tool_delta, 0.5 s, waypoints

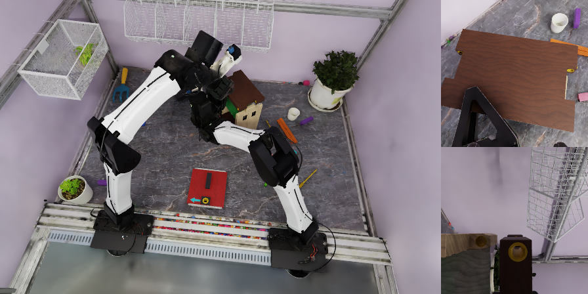R 35 659 638, 50 2 86, 2 -100 0, 16. L 30 575 564, 50 73 47, 64 5 -76, 47. Camera 888, 2 87 50, 100 -2 0

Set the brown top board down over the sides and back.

R500497501500500500484 L501500500500500500499
